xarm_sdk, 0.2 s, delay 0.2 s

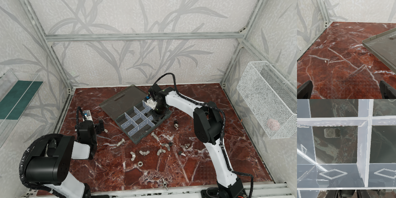R 427 -34 40, 17 15 -97, 64 -77 -1, 24. L 384 342 81, 90 27 -35, 27 -96 -7, 93. Camera -120 36 816, 67 -3 -74, -5 -100 0
right.set_servo_cartesian([426.9, -33.8, 40.0, -179.6, -13.3, 39.5])
right.set_gripper_position(220)
left.set_servo_cartesian([384.3, 342.1, 80.9, -168.3, -69.1, 4.5])
left.set_gripper_position(850)

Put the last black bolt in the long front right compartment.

right.set_servo_cartesian([427.2, -29.7, 39.0, -179.4, -13.8, 39.3])
right.set_gripper_position(0)
left.set_servo_cartesian([384.3, 342.2, 81.0, -168.2, -69.2, 4.4])
